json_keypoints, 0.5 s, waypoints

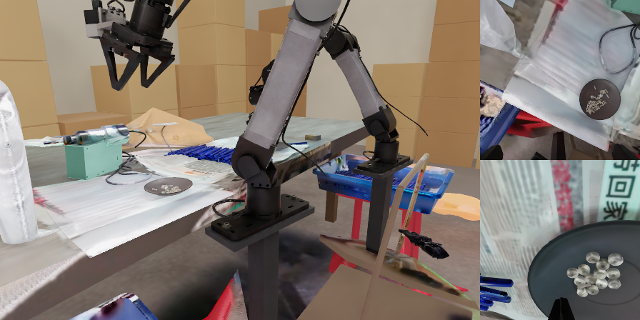R 361 -166 29, -12 18 -98, 16 -97 -20, 0. L 199 391 261, 34 23 -91, 58 -82 1, 92. Camera -369 628 267, 73 -63 -27, -66 -75 -2
{"right": {"points": [376.0, -187.8, 146.5, 359.5, -156.1, 31.5, 362.8, -175.4, 27.4]}, "left": {"points": [157.8, 363.2, 370.3, 231.2, 345.3, 261.6, 166.6, 436.8, 260.5]}}

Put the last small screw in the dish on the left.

{"right": {"points": [375.9, -191.7, 137.7, 356.9, -160.1, 23.1, 360.2, -179.4, 19.0]}, "left": {"points": [157.6, 363.1, 370.3, 231.2, 345.3, 261.7, 166.7, 436.8, 260.7]}}
